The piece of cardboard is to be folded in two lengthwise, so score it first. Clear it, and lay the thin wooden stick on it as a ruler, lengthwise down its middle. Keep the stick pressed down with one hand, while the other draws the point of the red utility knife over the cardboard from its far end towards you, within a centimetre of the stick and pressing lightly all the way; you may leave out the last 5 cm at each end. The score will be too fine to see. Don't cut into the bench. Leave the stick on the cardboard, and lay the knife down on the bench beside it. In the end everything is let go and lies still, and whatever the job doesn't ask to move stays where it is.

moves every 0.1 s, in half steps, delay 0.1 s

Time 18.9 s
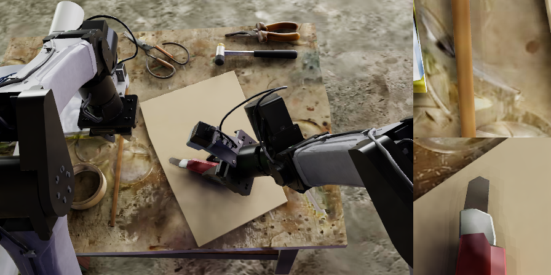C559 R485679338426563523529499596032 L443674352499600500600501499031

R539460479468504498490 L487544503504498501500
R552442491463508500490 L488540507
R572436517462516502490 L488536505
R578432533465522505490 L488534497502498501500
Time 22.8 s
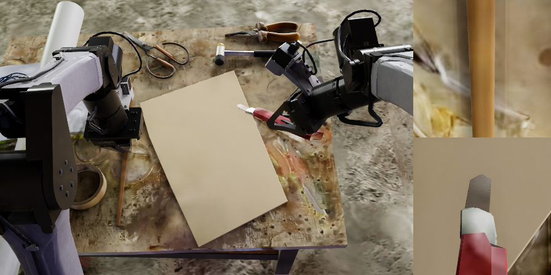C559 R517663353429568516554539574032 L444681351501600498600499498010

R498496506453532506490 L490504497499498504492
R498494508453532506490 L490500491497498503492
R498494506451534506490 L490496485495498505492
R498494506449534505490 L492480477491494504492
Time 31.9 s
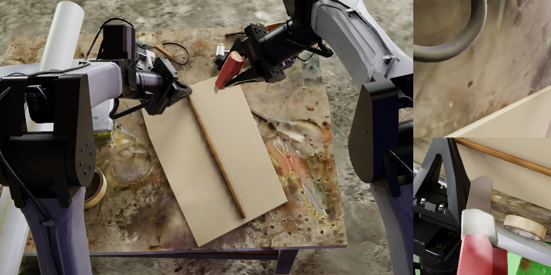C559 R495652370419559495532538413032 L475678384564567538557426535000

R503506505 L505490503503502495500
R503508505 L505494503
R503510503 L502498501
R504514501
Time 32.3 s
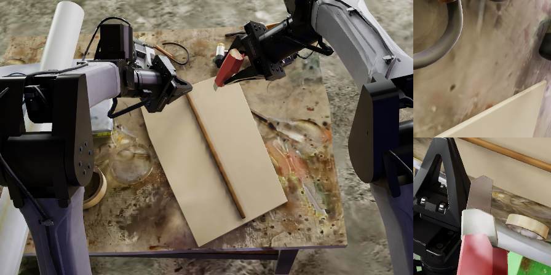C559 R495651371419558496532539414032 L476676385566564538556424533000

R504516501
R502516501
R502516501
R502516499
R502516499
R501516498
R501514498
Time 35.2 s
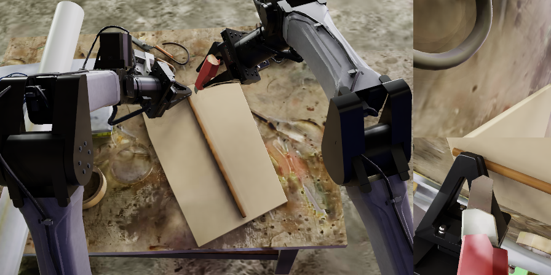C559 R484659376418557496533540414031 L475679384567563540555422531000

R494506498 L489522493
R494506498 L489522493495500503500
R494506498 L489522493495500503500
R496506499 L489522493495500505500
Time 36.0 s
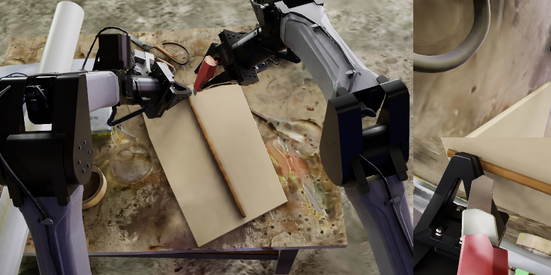C559 R484659375419558495533538413031 L475679384568562540554421530000

L491520494493496504500
R499504502502500501490 L491518494493496504500
R498506506 L492520492493496504500
R496508507504500501490 L491520494493496504500
R494512507 L491520494493496504500
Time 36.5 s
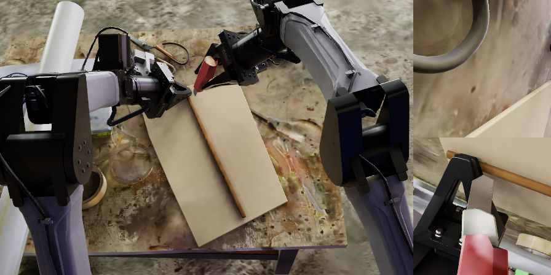C559 R484660375419559495533538413031 L475679384568562540554421529000

R492514506 L492520492493496504500
R494524498502500499490 L491520494493496504500
R497526495500502494490 L491520494493496504500
R502524494498502491490 L491520494493496504500
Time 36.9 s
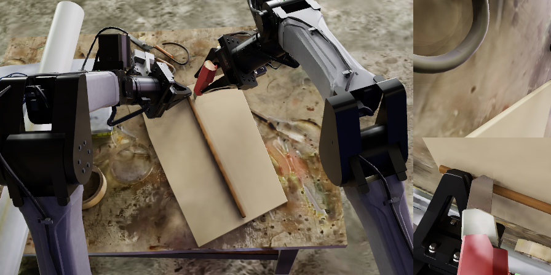C559 R483663375419558495532538413031 L475679384568562540554421529000

R506534491493504486490 L492520492493496504500
R510544486490504483490 L492520492493496504500
R513554481487504480490 L492520492493496504500
R520560470481506476490 L491520494493496504500
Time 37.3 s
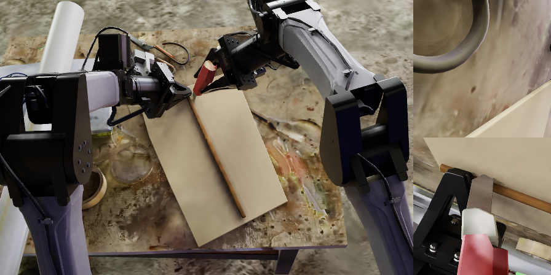C559 R483663375418557495532538413031 L475679384568562540554421529000

R524566463476506473490 L491520494493496504500
R528566456476508473490 L492520492493496504500
R532566450474508472490 L491518494493496504500
R537566437472508472490 L492520492493496504500
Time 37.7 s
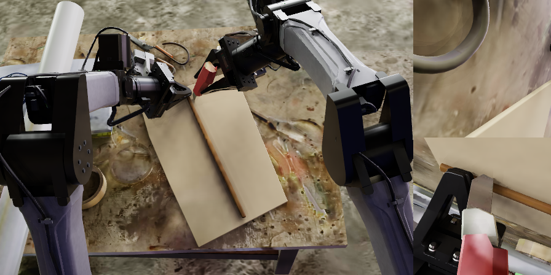C559 R483663375418557496532540414031 L475679384568562540554421529000

R541564430470508471490 L491518494493496504500
R541564430466508470490 L491520494493496504500
R541564432464508472490 L492518492493496504500
R538566434464506472490 L491518494493496504500
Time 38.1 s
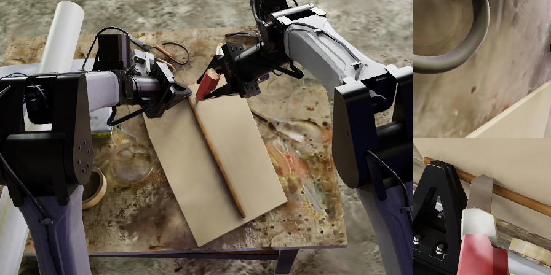C559 R484663372418558498531541414031 L475679384568562540554421529000

R539566430462506471490 L492520492493496504500
R540566428460506471490 L491518494493496504500
R540566428458506470490 L491518494493496504500
R541566424458506472490 L492520492493496504500
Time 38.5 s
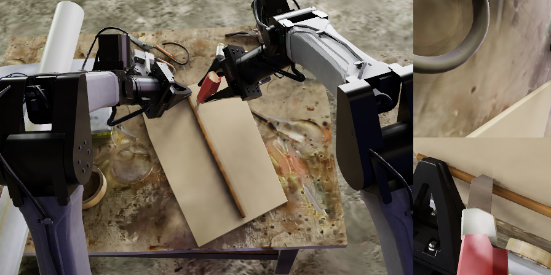C559 R485663370418558498531542415031 L475679384568562540554421529000

R541566422456506472490 L491518494493496504500
R541566424456506472490 L492520492493496504500
R539566432456506472490 L491518494493496504500
R538566434458506472490 L492520492493496504500
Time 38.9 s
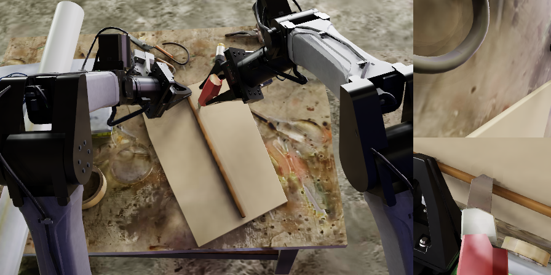C559 R486663368419558498532541414031 L475679384568562540554421529000

R538566434458506472490 L491518494493496504500
R538566434458506472490 L492518492493496504500
R538566435458506472490 L492518492493496504500
R538566435458506472490 L492520492493496504500
R538566435458506472490 L492518492493496504500
R535562431457504474490 L491518494493496504500
R534558426456502478490 L491518494493496504500
R534556426460502479490 L491518494493496504500
R536552427464504480490 L491518494493496504500
R540552411464504478490 L492518492493496504500
R544552402462504478490 L492518492493496504500
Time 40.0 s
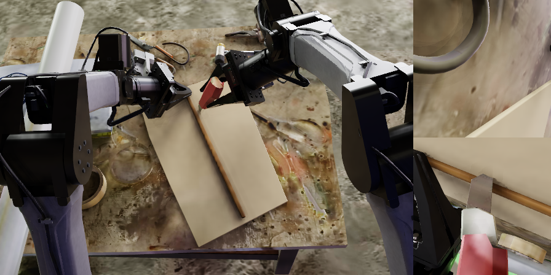C559 R486663366418557497532541414031 L475679384568562540554421529000

R547552399465504476490 L492518492493496504500
R547552401465506476490 L492520492493496504500
R549552401467506475490 L492518492493496504500
R549552401467506475490 L492518492493496504500
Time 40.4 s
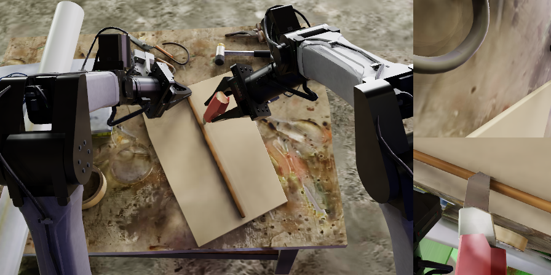C559 R488663357418557494533539414032 L475679384568562540554421529000

R550550404468506473490 L492518492493496504500
R550550404468506473490 L492518492493496504500
R550550406468508473490 L492518492493496504500
R549550409467508475490 L492518492493496504500
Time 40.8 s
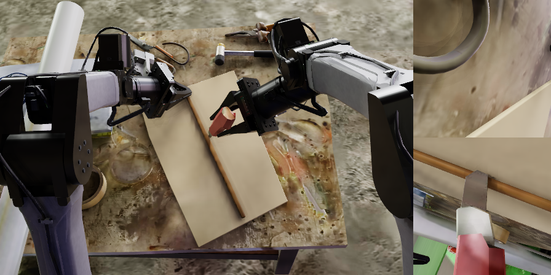C559 R491663349418557493533538414032 L475679384568562540554421529000

R545548417469508475490 L492518492493496504500
R543548424467506475490 L492518492493496504500
R542548428467506475490 L492518492493496504500
R542548428467506475490 L492518492493496504500
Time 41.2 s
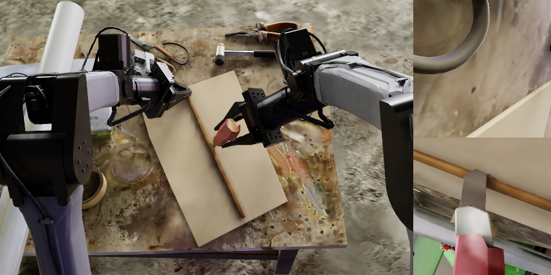C559 R493663344418557494533538413032 L475679384568562540554421529000

R543548424465506474490 L492518492493496504500
R542548426465506474490 L492518492493496504500
R540548428463506474490 L492518492493496504500
R540548426463506474490 L492520492493496504500
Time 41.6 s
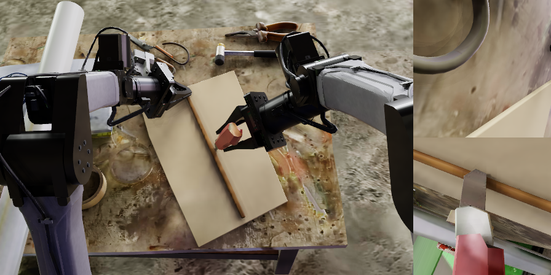C559 R493663342418557494533538414032 L475679384568562540554421529000

R539548430463506474490 L492518492493496504500
R539548432463506476490 L492518492493496504500
R538548435463506476490 L492520492493496504500
R538548435463506476490 L492520492493496504500
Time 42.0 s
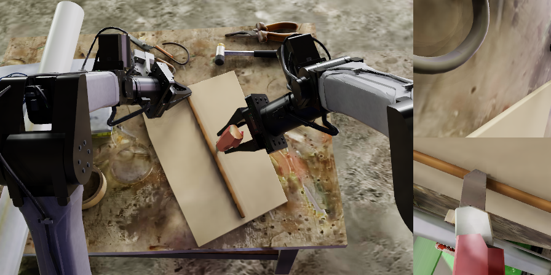C559 R494663341418558494533538414032 L475679384568562540554421529000

R538548435463506476490 L492518492493496504500
R538548435463506476490 L492518492493496504500
R538548435463506476490 L492520492493496504500
R538548435463506476490 L492518492493496504500
R535542437466504479490 L492520492493496504500
R533538436470502482490 L492518492493496504500
R538532427469502486490 L492518492493496504500
R542528420466500487490 L492518492493496504500
R549528408464500488490 L492518492493496504500
R553528400462498488490 L492518492493496504500
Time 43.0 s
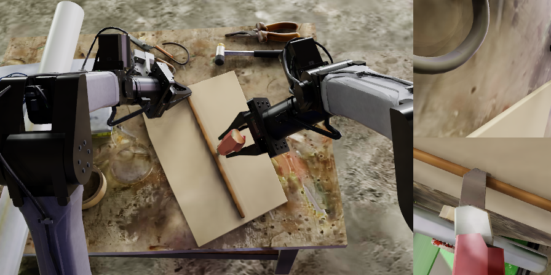C559 R494663339418556493534538414032 L475679384568562540554421529000

R556528397460500485490 L492518492493496504500
R555528401461500483490 L492520492493496504500
R554530398463502482490 L492518492493496504500
R554530398464502480490 L492518492493496504500
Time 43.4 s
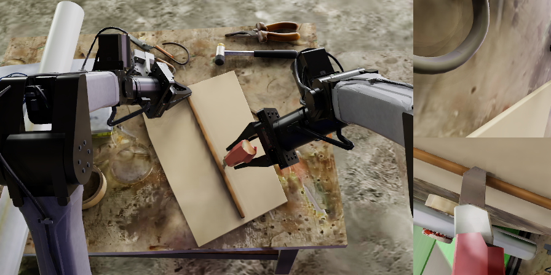C559 R498663333416554490534537414032 L475679384568562540554421529000

R553530394466502479490 L492518492493496504500
R550530397468502479490 L492518492493496504500
R548530395469502477490 L492518492493496504500
R548530397471502478490 L492520492493496504500
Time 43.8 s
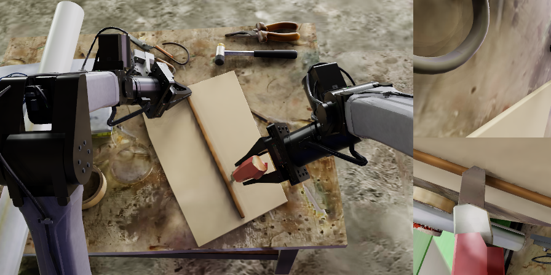C559 R501663324416553488534535413032 L475679384568562540554421529000

R543530414471504478490 L492518492493496504500
R542530420471504478490 L492518492493496504500
R541530424473504476490 L492518492493496504500
R541530422473504478490 L492518492493496504500
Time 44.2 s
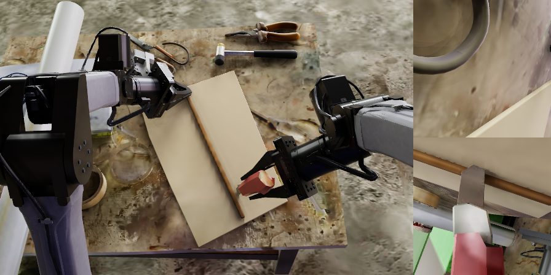C559 R503663318416553487535534412032 L475679384568562540554421529000

R540530428473504476490 L492518492493496504500
R539530432471504478490 L492518492493496504500
R536530433471504478490 L492518492493496504500
R537530429471504478490 L492518492493496504500
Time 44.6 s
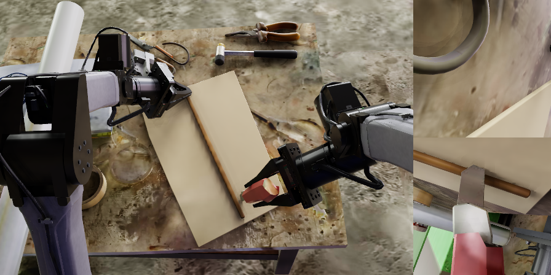C559 R505663315416553487535534412032 L475679384568562540554421529000

R537530429471504478490 L492518492493496504500
R537530431471504478490 L492518492493496504500
R534530434471504478490 L492518492493496504500
R533530438471504478490 L492520492493496504500
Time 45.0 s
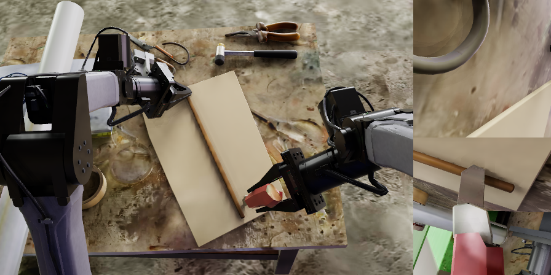C559 R506663313416553487535533412032 L475679384568562540554421529000

R532530442471504478490 L492518492493496504500
R531530444471504478490 L492518492493496504500
R531530444471504478490 L492518492493496504500
R531530444473504478490 L492518492493496504500
R531530444473504478490 L492520492493496504500
R531530444471504478490 L492520492493496504500
R531530444471504478490 L492518492493496504500
R531530446473504478490 L492520492493496504500
R528526447474504481490 L495514495493498502500
R526522449475502483490 L497510495496498501500
R521510460484502492490 L506494502501502498500
R516498469490500497490 L514478508505504495500
R518484470492498500490 L523458514508506492500
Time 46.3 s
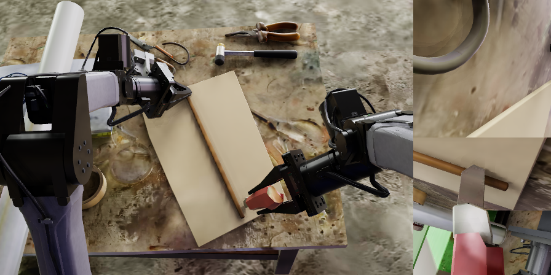C559 R506663312416553487535533412032 L475679384568562540554421529000

R520472472491498502490 L530440518513508489500
R527458476492498500490 L527434513506506493500
R529444483494498498490 L525428507501504496500
R529440508507498498490 L516414496501508502500
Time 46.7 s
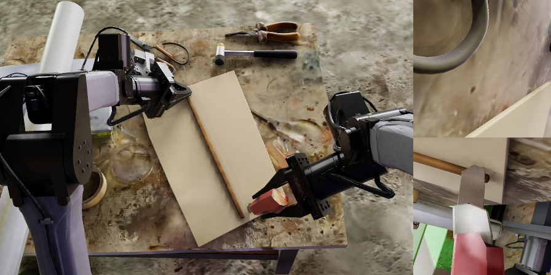C559 R508662310417553484536529411032 L475679384568562539554422530000

R528442528518498494490 L507400489506510510500
R526458526525494490490 L493386471511514520500
R525472517529490485490 L480370458518516527500
R524480504525488484490 L479368463522516526500
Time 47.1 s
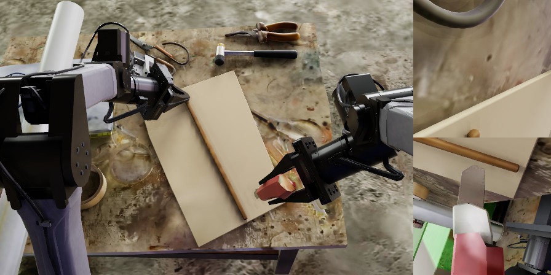C559 R511658315419557486538533414032 L474678380565569532560427533000

R523478508527488484490 L474370456522516526500
R519472513531486485490 L471386445518514525500
R518470519533486484490 L468394432514514526500
R515470512528488487490 L479406447513512520500
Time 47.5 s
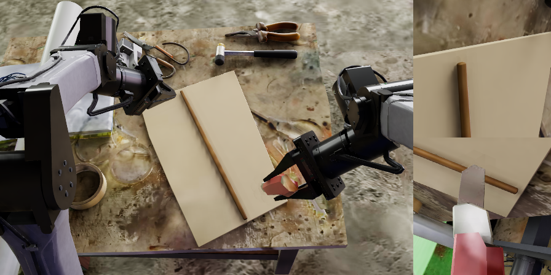C559 R513659317424564488545538419032 L468667373557576532571435527000

R515470514528488487490 L478400449517514521500
R514468516531486485490 L477400444517514523500
R515466521537484485490 L472394433516514525500
R510466515532486488490 L480400449518512519500
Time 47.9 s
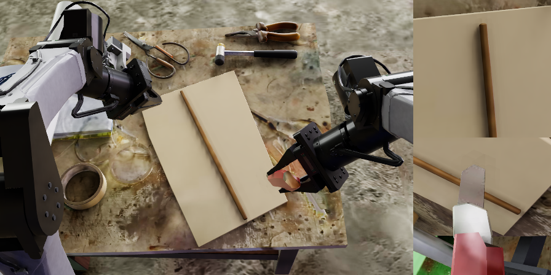C559 R515659320430571492552542426032 L462660365549582530580444523000

R512468518535482484490 L483394454521510516500
R511468528542480482490 L483392456523508514500
R509466527541482484490 L487400462522508512500
R512470532546480483490 L495402474525506507500
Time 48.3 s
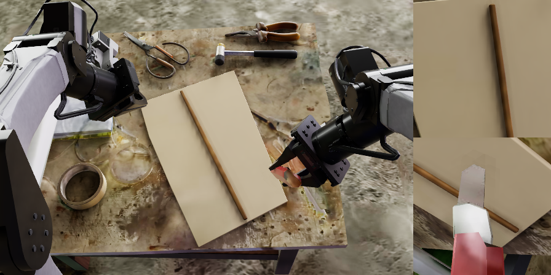C559 R517659323436577495560545434032 L457652359542585532585451519000

R514472541551478478490 L502410484524504502500
R515472552560476477490 L507426489520504501500
R515470560565474474490 L509434490519504499500
R516470564567474474490 L512438493517504498500
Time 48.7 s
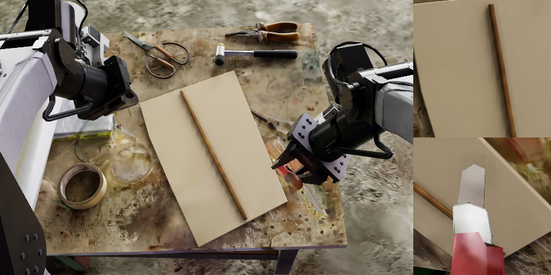C559 R518661326445583500571547447032 L455647357540585535586452516000

R516470564567474472490 L512438493517504498500
R516472564567474472490 L514436495517504498500
R517474560567474472490 L514436495519504499500
R520478557565474472490 L513440497517504498500
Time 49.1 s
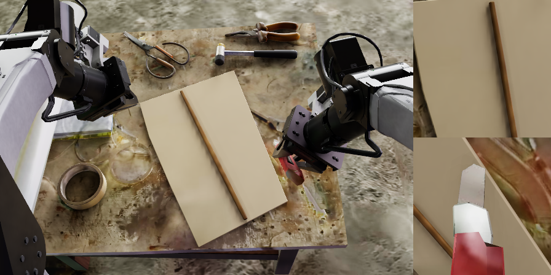C559 R520662333455588514582547467032 L455646356540585535587453516000

R520480557564474469490 L511452499515504498500
R517478560566474470490 L510472501509504498500
R517472562568474470490 L510488503
R517468562568476470490 L507494504
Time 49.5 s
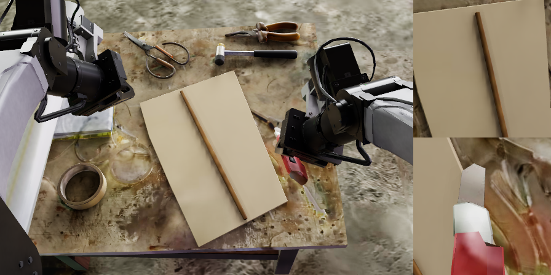C559 R522665338464589527590541487032 L455640355539583540587452513000

R516462566570476471490 L505494503
R515458568570476471490 L505494503
R515454568570476471490 L505494505
R515448570572476471490 L503496505
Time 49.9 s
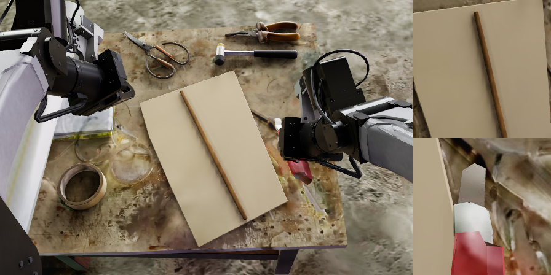C559 R524668342471587541596529506032 L456640355540582540587452512000

R513444570574476472490 L503496505
R511440569573478474490
R509438569571480475490
R506448562563484481490
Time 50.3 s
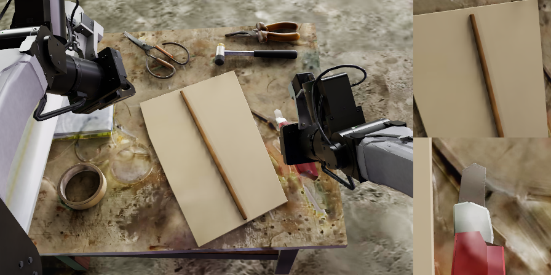C559 R526671347476580555597514522032 L456639356541582541586451511000

R505460553555490488490 L500504500
R504484540542494490490 L500504500
R504502532531498494490 L500504500
R504506526524500494490 L500504500
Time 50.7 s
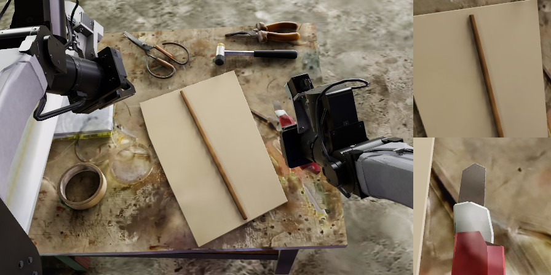C559 R526672351476572565596505529032 L456639356541582541586451511000

R505500522522500495490
R503492521519500497490
R503488519519500497490
R504488518518500496490
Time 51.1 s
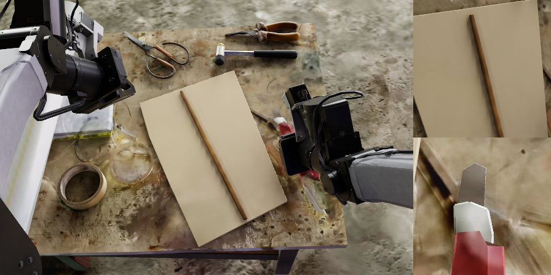C559 R526678351477572565595503530032 L456639356541582541586451511000

R507490514516500496490
R506486516515502498490
R506486516515502498490
R507488514513502497490
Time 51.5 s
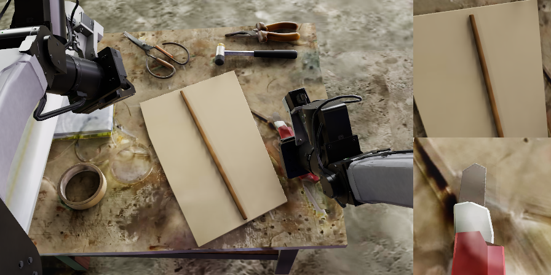C559 R527680350477573565595503530032 L456639356541582541586451511000

R507488512513502497490
R507486512513502497490
R505486512511502497490
R507486512511502497490
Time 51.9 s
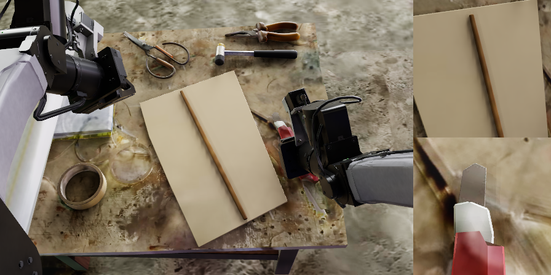C559 R527680350477573565595503530032 L456639356541582541586451511000

R507488512511502497490
R507486512511502497490
R506488510511500497490
R504488509509500496490
R504490507507500498490
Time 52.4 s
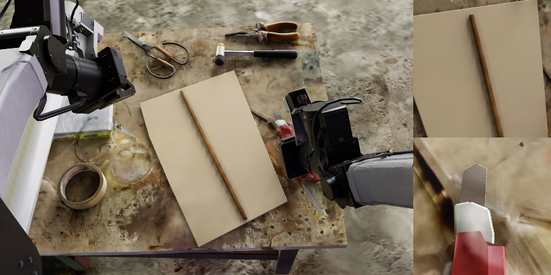C559 R527680351478571567595501530032 L456639356541582541586451511000

R502490507
R499492504
R499494502
R499494502
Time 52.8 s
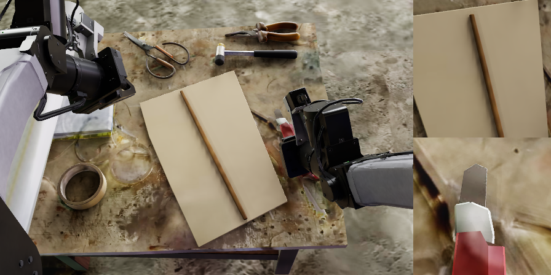C559 R528679351479570568595500530032 L456639356541582541586451511000

R499496502
R500496500
R499496502
R500496500
R498496499
R498496499
R500496500
R500496500
R498496499
R498496499
R499496502
R500496500
R498496499
R498496501502500501521
R498496499502500501521
R500496500500500500519
hold
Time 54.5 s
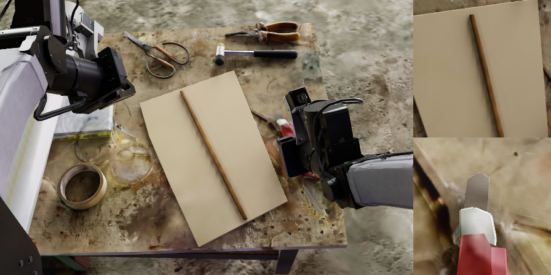C559 R527679352479570569595500530051 L456639356541582541586451511000

hold
R501504498
R502506492494500498500
R504510486490500497500
R509502475483500495500
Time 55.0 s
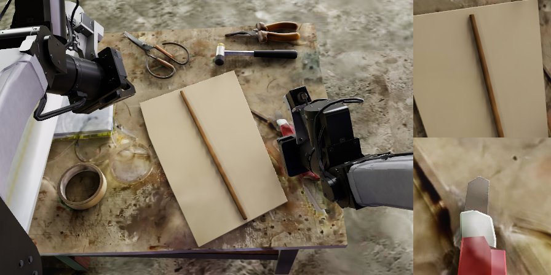C559 R527678352479569569595500530052 L456639356541582541586451511000

R511494466477502494500
R521470458473504493500
R530450458473508493500
R551436447469516494500
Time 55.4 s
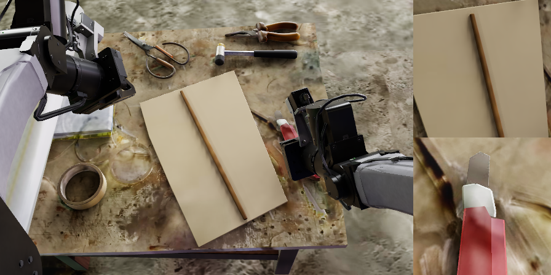C559 R529675347480575564595500530052 L456639356541582541586451512000

R568434431463522492500
R592436419459530491500
R602438411455532490500
R605436408456534488500
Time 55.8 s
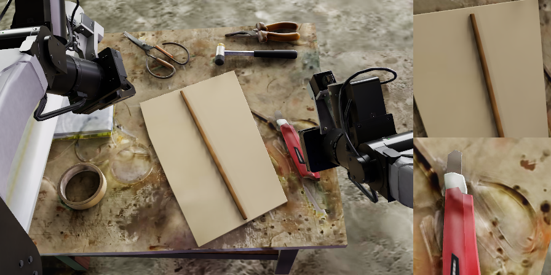C559 R537660341486580559598501522052 L456639356541582541586451512000

R603434407457532489500
R594432426467530491500
R587428446479528494500
R564442469486522496500
